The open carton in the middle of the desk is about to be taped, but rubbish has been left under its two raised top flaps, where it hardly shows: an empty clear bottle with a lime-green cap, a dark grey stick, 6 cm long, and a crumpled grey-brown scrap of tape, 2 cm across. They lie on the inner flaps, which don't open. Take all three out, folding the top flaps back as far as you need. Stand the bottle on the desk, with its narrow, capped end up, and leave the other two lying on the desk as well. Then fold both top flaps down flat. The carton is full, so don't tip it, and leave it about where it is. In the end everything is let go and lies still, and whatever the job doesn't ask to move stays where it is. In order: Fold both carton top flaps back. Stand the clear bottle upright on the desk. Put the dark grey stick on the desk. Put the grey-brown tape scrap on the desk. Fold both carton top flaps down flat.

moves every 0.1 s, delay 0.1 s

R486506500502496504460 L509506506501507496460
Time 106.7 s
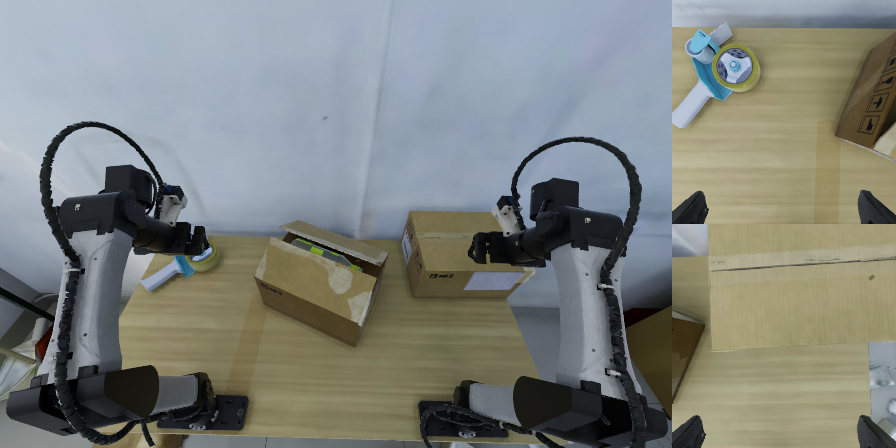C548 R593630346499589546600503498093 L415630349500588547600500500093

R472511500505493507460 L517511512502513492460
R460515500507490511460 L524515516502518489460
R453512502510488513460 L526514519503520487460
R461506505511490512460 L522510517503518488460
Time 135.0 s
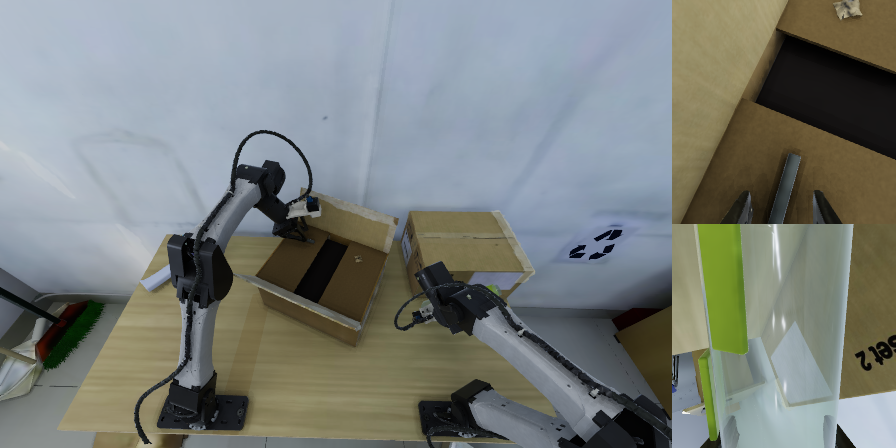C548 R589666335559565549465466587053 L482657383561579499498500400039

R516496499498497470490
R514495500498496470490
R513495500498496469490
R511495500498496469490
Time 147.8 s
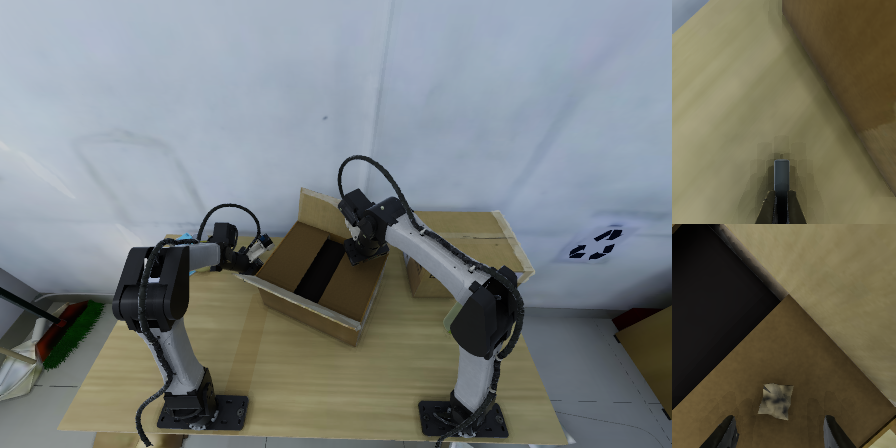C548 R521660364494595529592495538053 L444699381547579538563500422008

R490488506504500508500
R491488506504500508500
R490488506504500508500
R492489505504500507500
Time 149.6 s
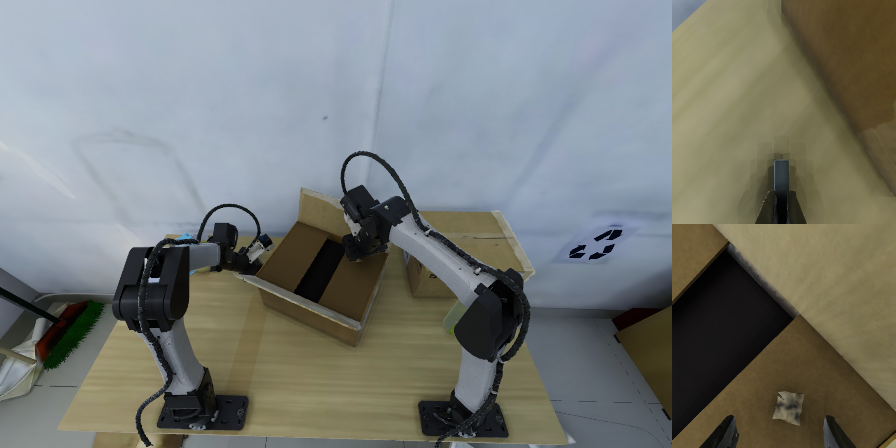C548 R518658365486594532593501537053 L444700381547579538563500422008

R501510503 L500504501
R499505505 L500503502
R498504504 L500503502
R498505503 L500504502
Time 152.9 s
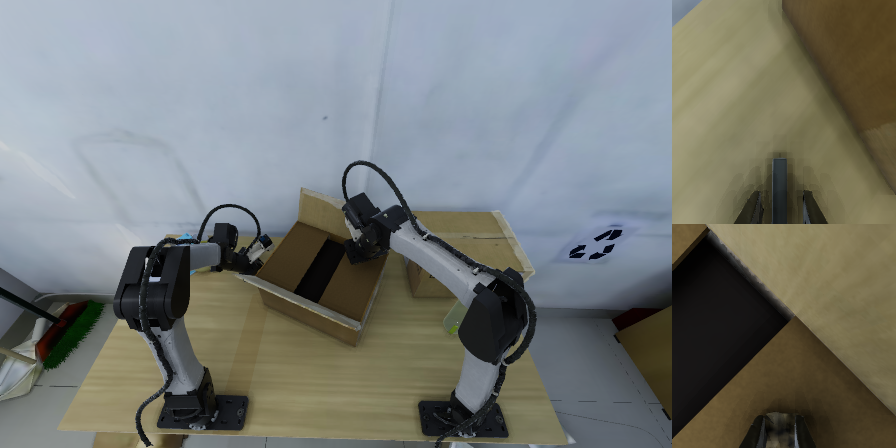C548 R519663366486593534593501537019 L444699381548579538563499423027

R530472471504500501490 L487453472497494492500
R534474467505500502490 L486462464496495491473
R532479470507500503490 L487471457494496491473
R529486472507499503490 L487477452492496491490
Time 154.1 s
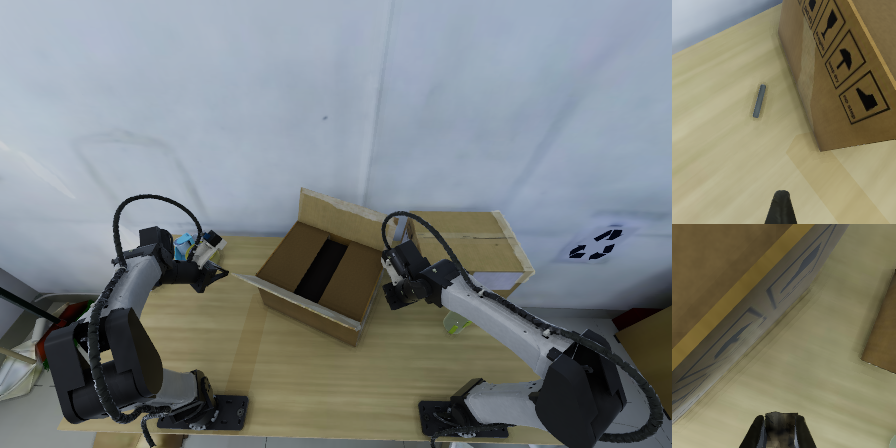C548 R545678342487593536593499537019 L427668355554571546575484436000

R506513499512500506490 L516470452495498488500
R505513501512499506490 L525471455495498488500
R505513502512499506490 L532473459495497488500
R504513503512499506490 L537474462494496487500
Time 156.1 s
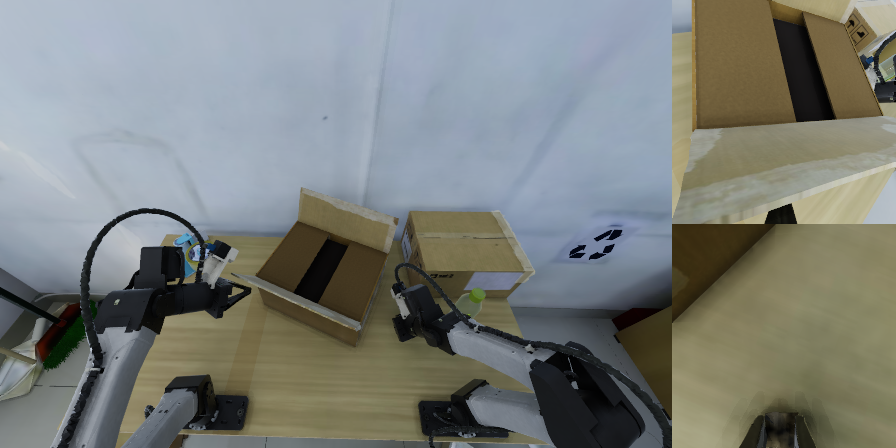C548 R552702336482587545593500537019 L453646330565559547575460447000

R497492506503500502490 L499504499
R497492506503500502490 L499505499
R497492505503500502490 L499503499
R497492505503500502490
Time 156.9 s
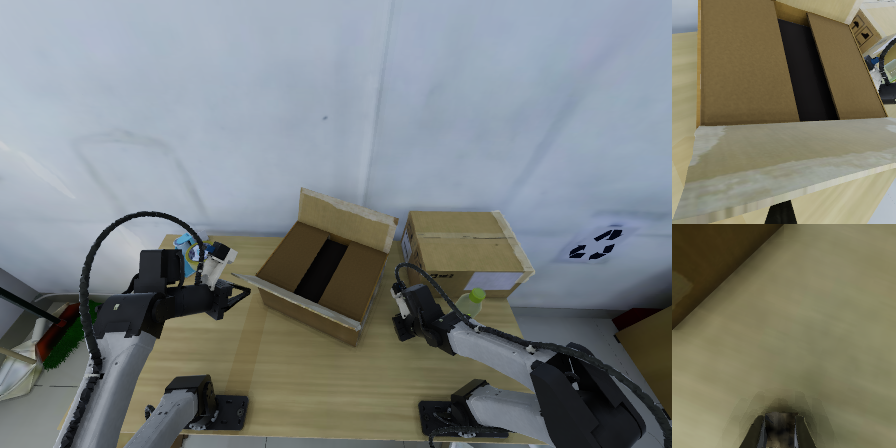C548 R552702337482587546593500537019 L453646330564559549576461448000

R498496504
R498496504
R499497503
R500498502
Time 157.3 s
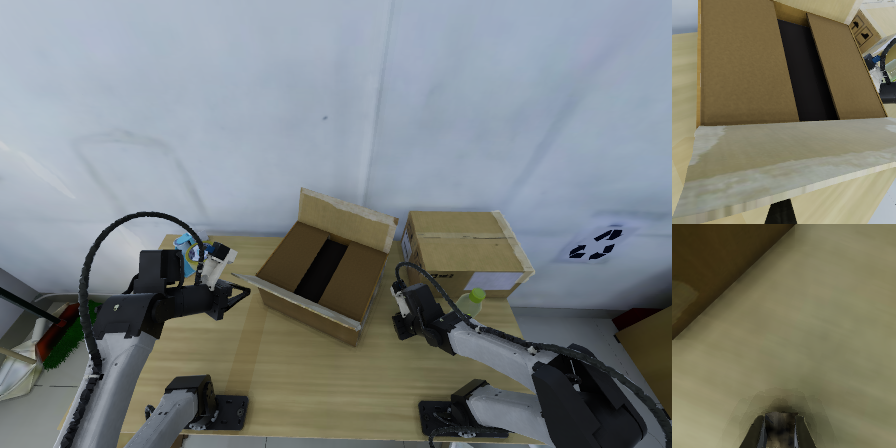C548 R551701338481586547593500537019 L453646330564559549576461448000

hold
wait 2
R500500500500500500520
R500500500500500500520
R500500500500500500518
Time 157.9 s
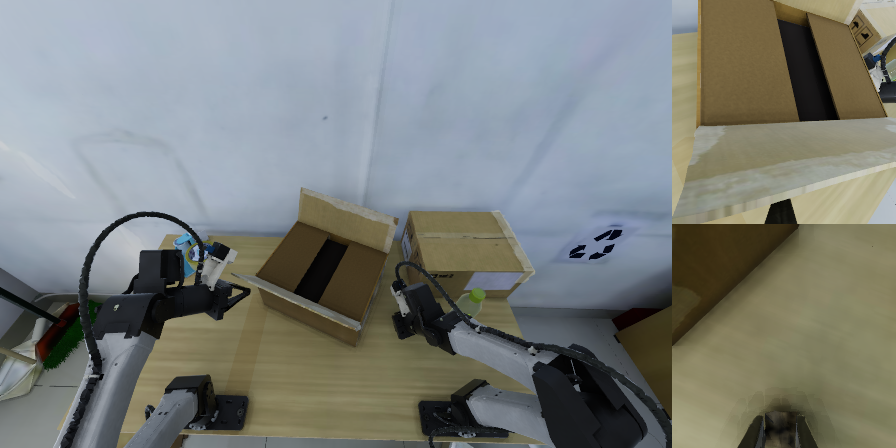C548 R551701338481586548593500537029 L453646330564559549576461448000

hold
hold
hold
R500487506500498503500
R501473512501497505500
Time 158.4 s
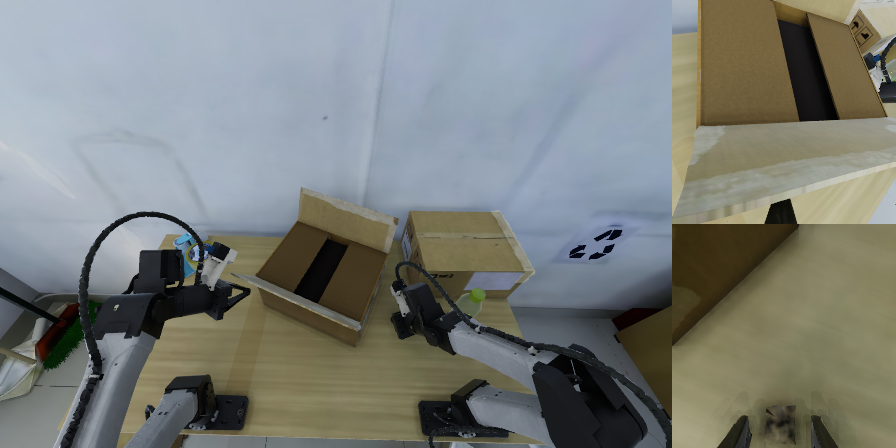C548 R551700338481586548593500537038 L453646330564559549576461448000

R502472512501497505500
R500472510499495505500
R500476506496493505500
R500473508495492505500
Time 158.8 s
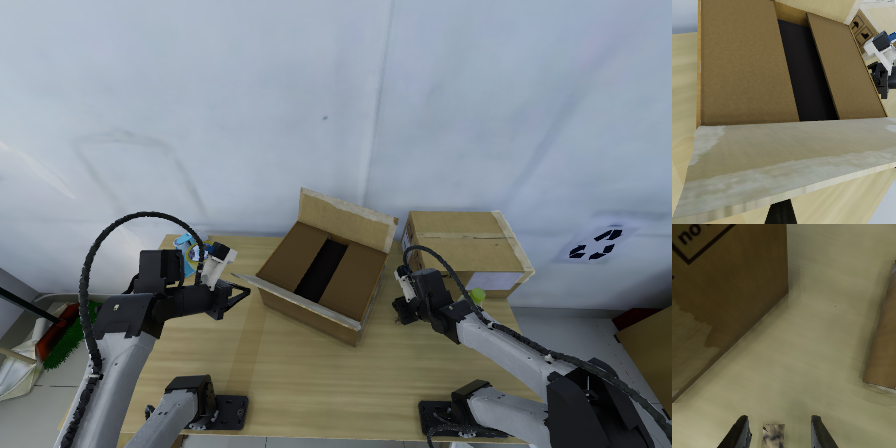C548 R551690345475581553593504537038 L453646330564559549576461448000

R499481504495493504500
R497483504495492505462
R496485504493492505462
R496478509494492506483
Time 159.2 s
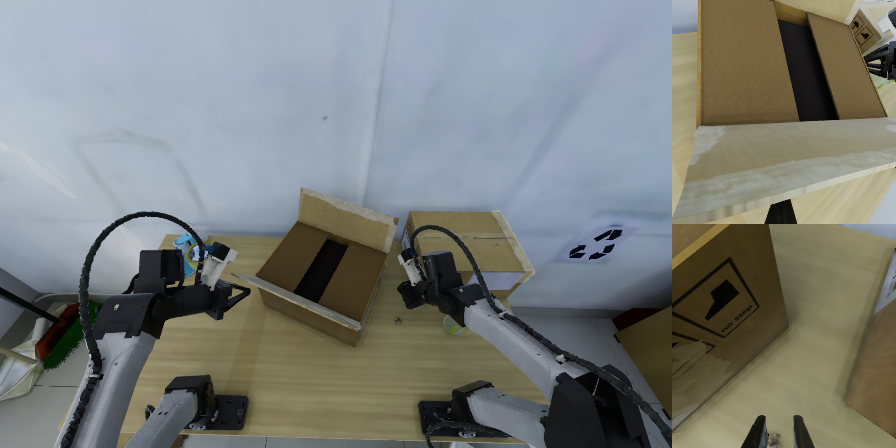C548 R551678351467578553590509542009 L453646330564559549576461448000

R495482507495493505500
R496484508495493506500
R498486510494492507500
R499481517495492508500
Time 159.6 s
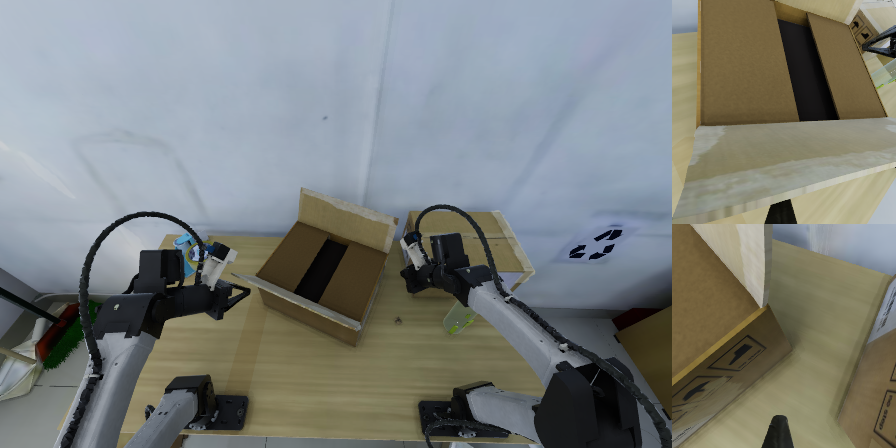C548 R551668357460576551588514546000 L453646330564559549576461448000

R498486512496493507500
R498490514495490508500
R501495518494488510500
R505494528494487512500
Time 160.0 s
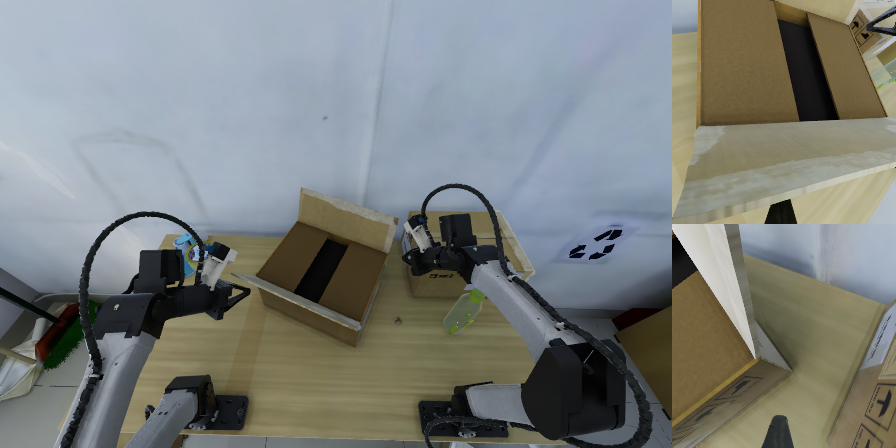C548 R552660365453573550584520551000 L453646330564559549576461448000

R502497518495489510500
R493495516495487510500
R487492517495486511500
R486488527496486513500
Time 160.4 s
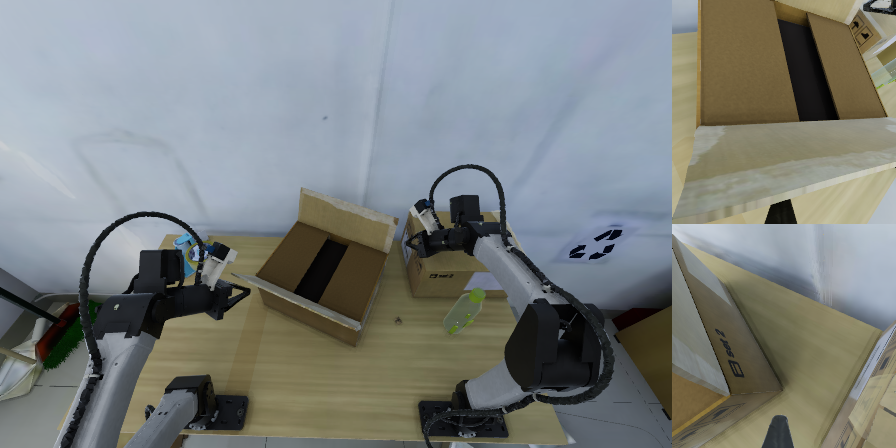C548 R554656376443569545578527557000 L453646330564559549576461448000

R488496517495489511500
R482495510494490510500
R474490507493490510500
R468483513495490511500
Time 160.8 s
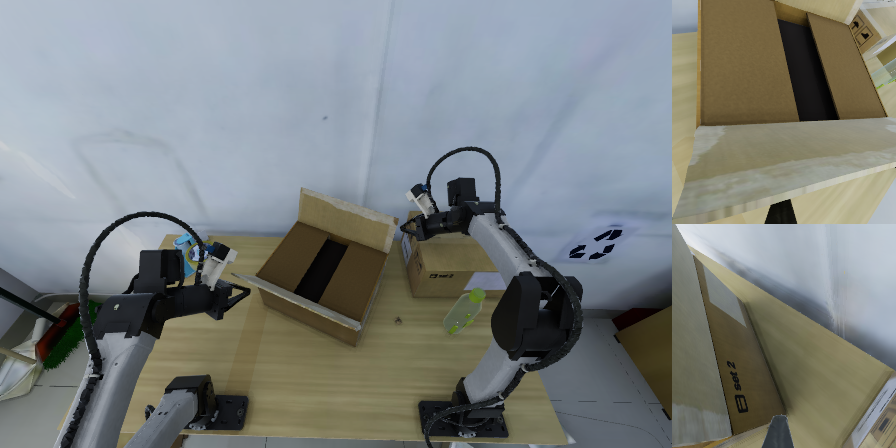C548 R551651385434564540570533564000 L453646330564559549576461448000

R473492506494492509500
R475496485491495505500 L504493508499500501500
R478496469489497502500 L508486517498500503500
R479492466490498500500 L509481522499499504500
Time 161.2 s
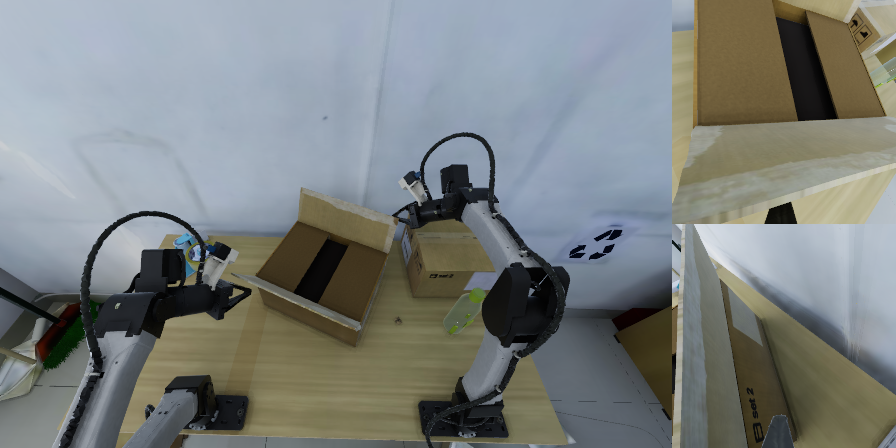C548 R544645388428560535564536569000 L454647330565560547575460448000

R481487460491499496500 L509478532499497507500
R483490458490501492500 L510480537498496510500
R485496461490501492500 L509482537499496511500
R485503460488501488500 L509488538497496513500
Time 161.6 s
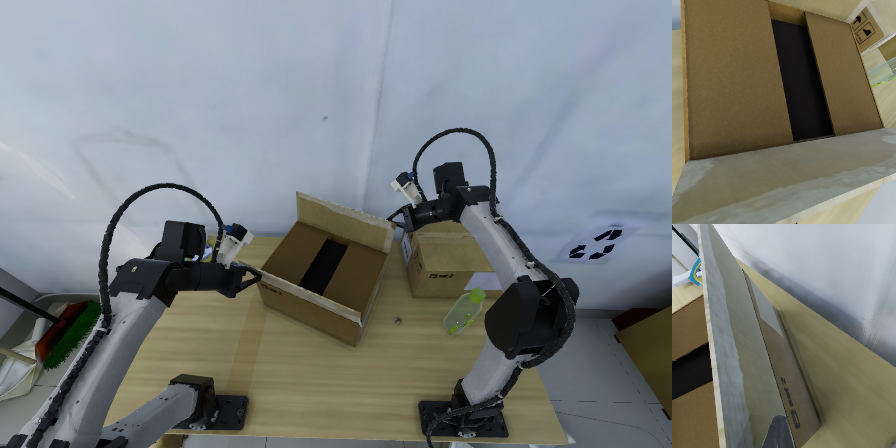C548 R538640379430564532564535568000 L459643339562567540576460449000

R486509460486502485500 L509497539495495516500
R489511464486502485500 L507499535495495515500
R489517462486502483500 L506508534494495517500
R491523460486503481500 L504514532493496519500
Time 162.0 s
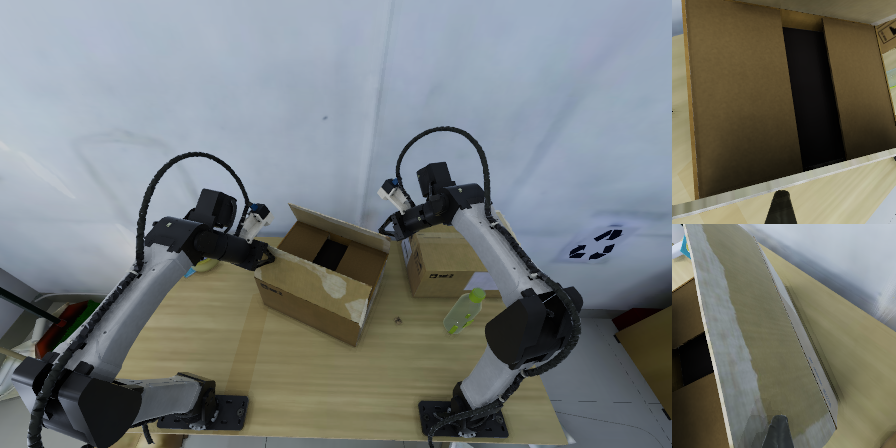C548 R532640371438574527567532567000 L464642350554577534580465451000

R494522464487503483500 L503512527494496517500
R495529464487503481500 L502520526493496518500
R499535467486504480500 L500523522492496518500
R501535470486503481500 L499521519493497516500
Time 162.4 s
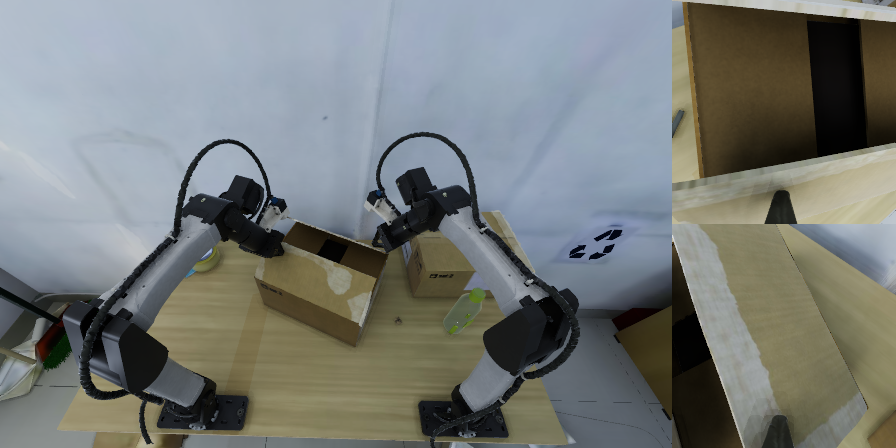C548 R527644361452585522572524565000 L468648359540588526585474454000

R503537474488503486500 L496523514495497512500
R506538480490503490500 L494520508498497508500
R506539483491503493500 L494517507500497505500
R504529487495502495500 L496519507501498504500
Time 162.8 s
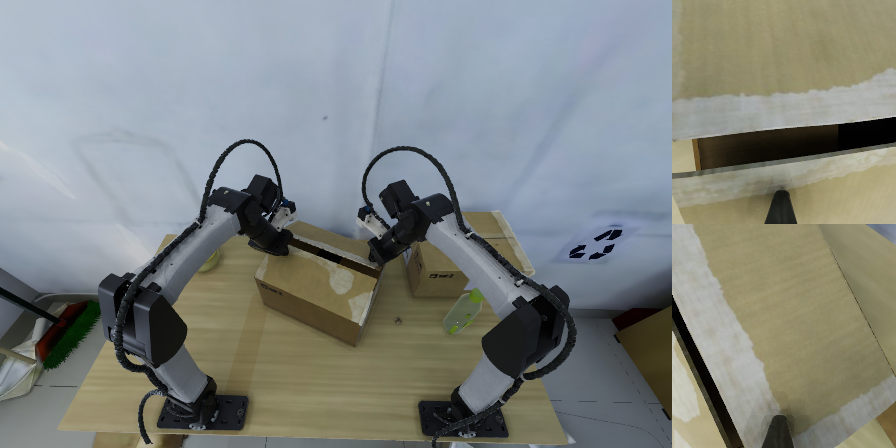C548 R527653355463592515575520563000 L469655363532592521588479456000

R502519490498502497500 L496517507501498504500
R502515492 L497515506501498503500
R502515493 L497513506501499503500
R502516493497501498500 L497513505501499503500
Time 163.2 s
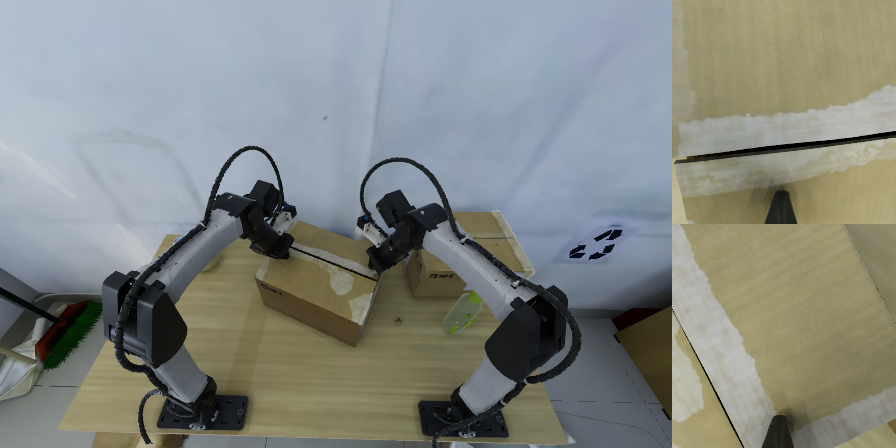C548 R527658354464592515576519562000 L469659364531593521588480457000

R502517493497501498500 L497513505501499503500
R502517493497500498500 L497513504501499503500
R502515493497500498500 L496510504501499503500
R502511493497500498500 L496508504500499503500
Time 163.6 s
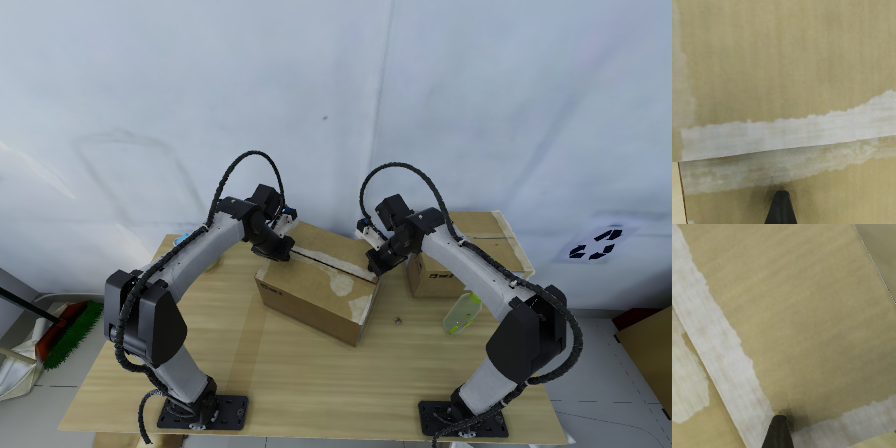C548 R527661354464592515577519561000 L469662364531593521588480457000

R502509493497500498500 L496508504500499503500
R502509493497500498500 L496507504500499503500
R502509492497500498500 L496508504500499503500
R502509492497500498500 L496508503500499503500
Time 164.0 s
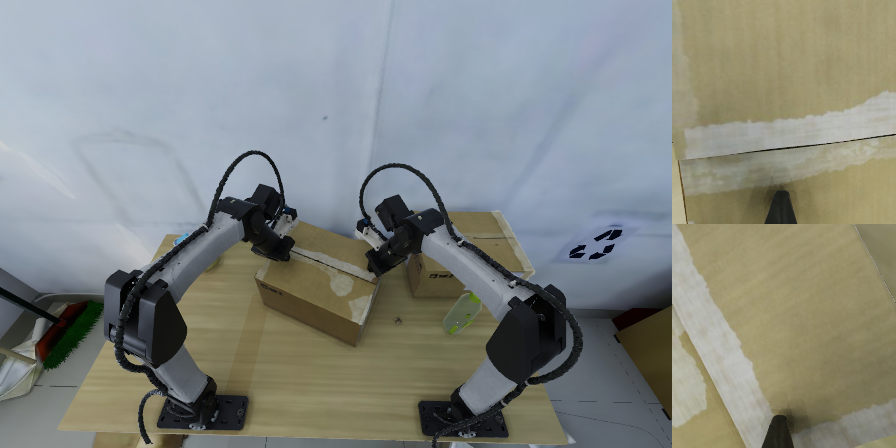C548 R527661354464592516576519561000 L469662364531593521588480457000

R502507492497500498500 L496507503500499503500
R502506493497500498500 L496507503
R502506494497500498500 L496507503
R503506494496500498500 L496507503
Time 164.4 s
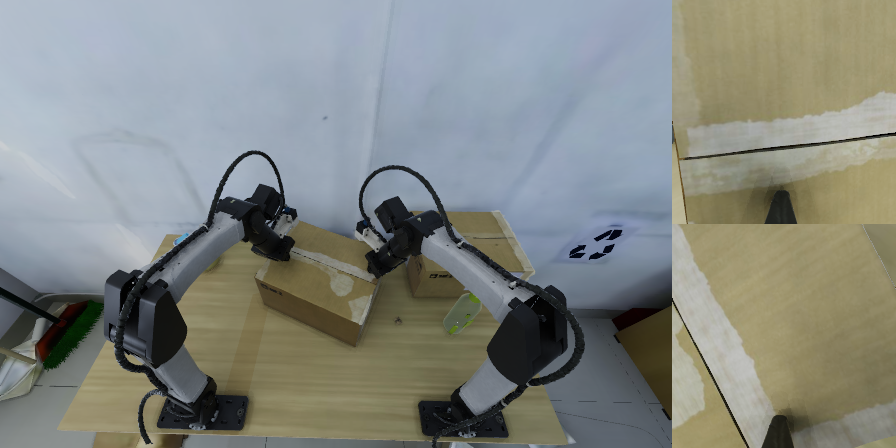C548 R527662354465592516576519562000 L469662364531593521588480457000

R502505494496500498500 L496507503500499503500
R502505495496500498500 L496507503
R502505495497500499500 L496507503
R502505495497500499500 L496507503
R502505495497500499500 L496507503
R502505496497500499500 L496507503
R502505496497500499500 L496507503
R502505496497500499500 L496507503
R502504496497500499500 L496507503
R505491495497500499500 L494494501
R508478495497500499500 L492481499
R519464494498500499540 L482467491500499503540
R526451501503500501540 L475455483500499501540
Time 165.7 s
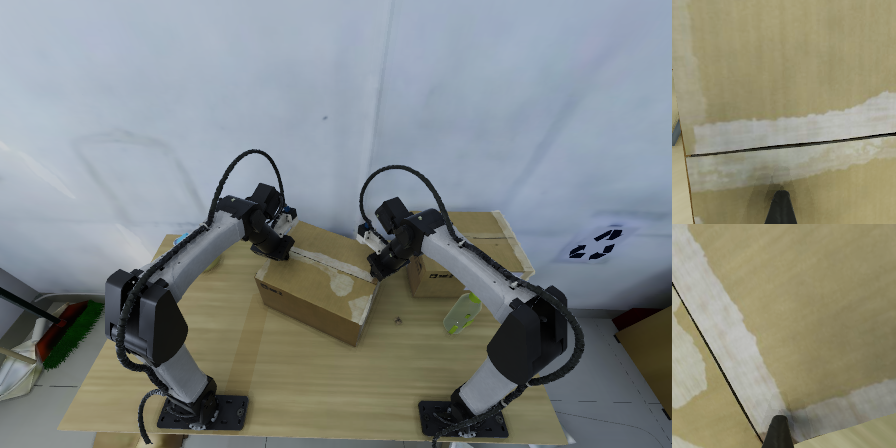C548 R529661349468594509577520560007 L469660365530593521588482457007

R526450506506500503540 L472456477500500501540
R524453507508499504540 L472458474500500501540
R512464506509497505540 L482468478501501500540
R503473508509497505529 L490479484500502500527
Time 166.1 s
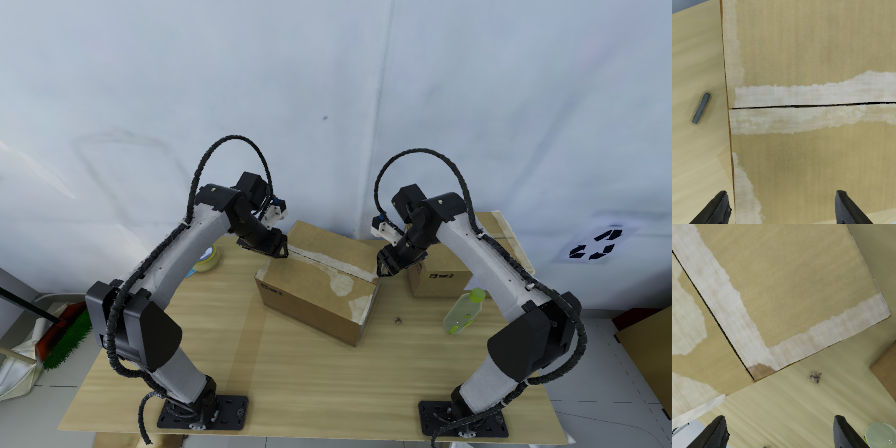C548 R538652348471596506579520557073 L462650361528593522589483459074

R497477510511497506512 L494487489500502500511
R495477514512498506505 L495488493
R495477517513498506500 L496488495
R495476517513499506500 L497487496
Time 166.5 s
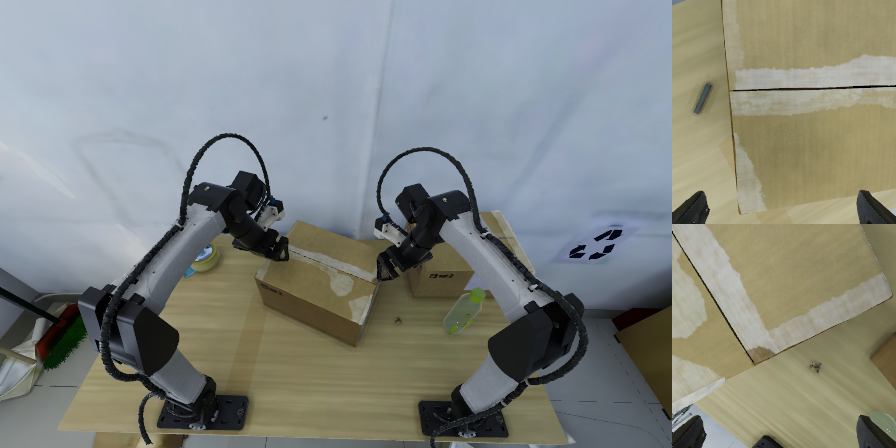C548 R539651346472596503578521558092 L461649358527594520589483458092

R495479516512499506500 L498488497
R496484513510500505500 L499491497
R497492509506500503500 L499494497
R498498507 L500498498
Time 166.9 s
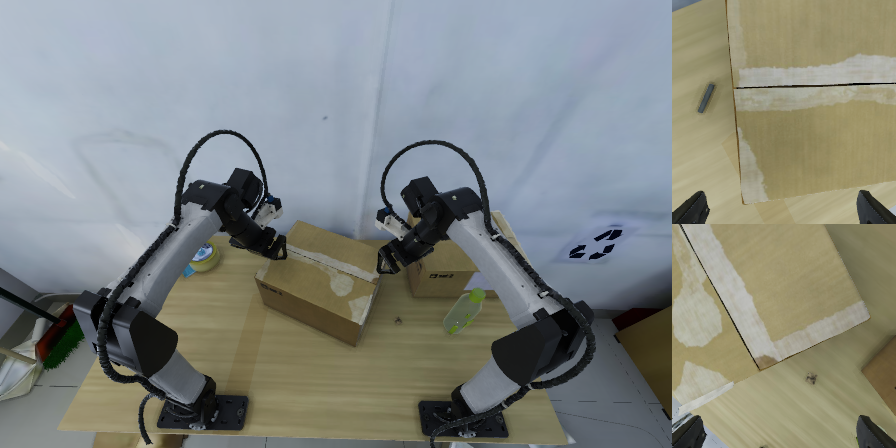C548 R538646349467594511577520561092 L460646358528594521589483457092

R499501504
R500502502
R500503501
R500503500
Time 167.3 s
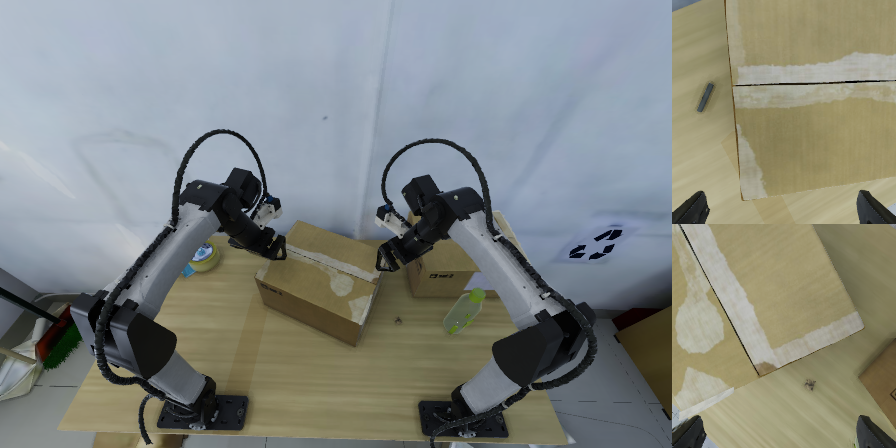C548 R538645350465593514577519561092 L460646357528593521589483457092

R500503500
R500503500
R500503500
R500503500
R500503500
R500502500
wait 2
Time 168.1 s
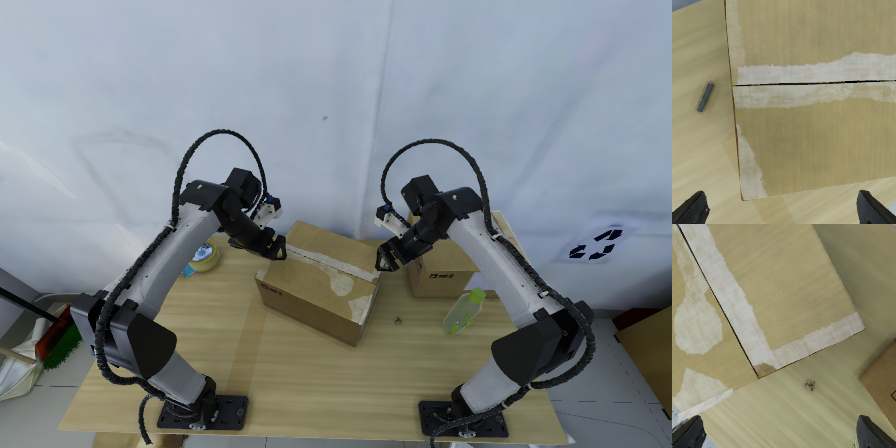C548 R538646350466593513577520561092 L460646357528593521589483457092

hold
hold
hold
hold
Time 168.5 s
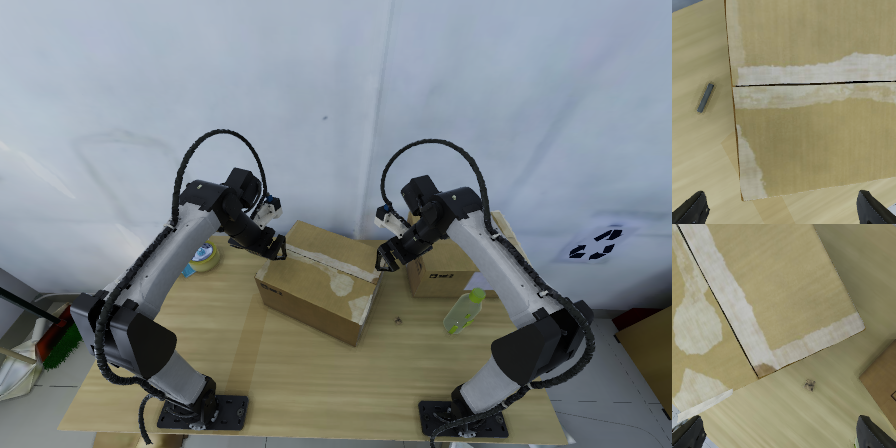C548 R538646350466593513577520561092 L460646357528593522589483457092

hold
hold
hold
hold
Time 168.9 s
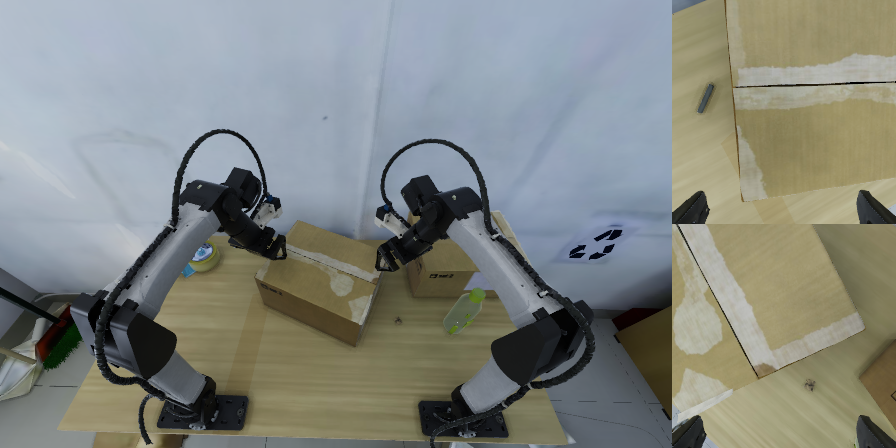C548 R538646350466593513577520561092 L460646358528593522589483457092

hold
hold
hold
hold
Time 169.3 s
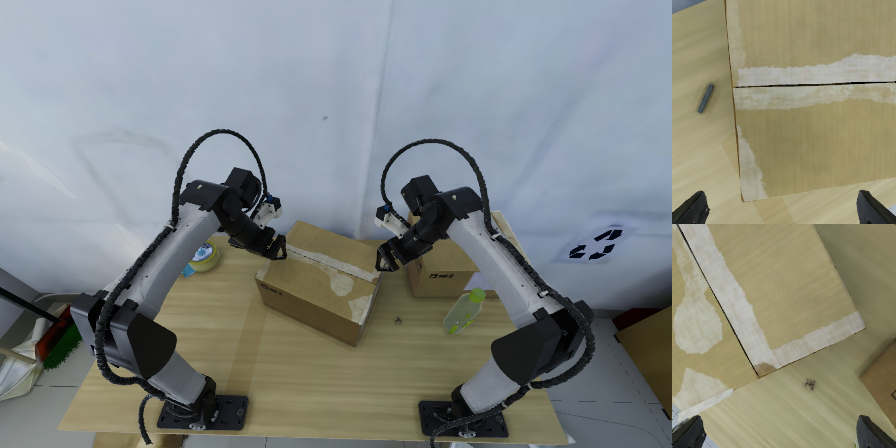C548 R538646350466593513577520561092 L460646358528593522589483457092

done
